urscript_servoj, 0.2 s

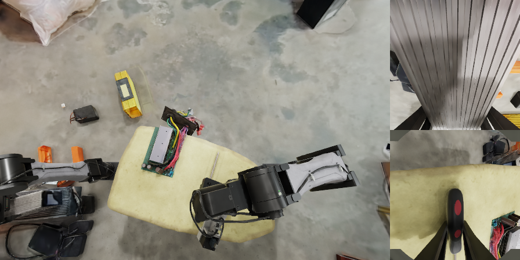R joints 105 107 133 -92 0 -59, -101 -22 404, -11 39 -92, 30 89 34, 28. L joints 115 107 83 -66 1 8, -149 710 171, 0 -2 -100, 96 29 0, 65. Camera -76 2 985, 29 1 -96, 1 -100 -1
servoj([1.8274, 1.8627, 2.3234, -1.6056, 0.0044, -1.0282]) # right
rq_move(179) # right
servoj([2.0050, 1.8741, 1.4470, -1.1492, 0.0108, 0.1450]) # left
rq_move(74) # left

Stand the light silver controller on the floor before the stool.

servoj([1.8340, 1.8082, 2.3457, -1.6056, 0.0167, -1.0160]) # right
rq_move(255) # right
servoj([2.0064, 1.8667, 1.5861, -1.3028, 0.0106, 0.1470]) # left
rq_move(188) # left
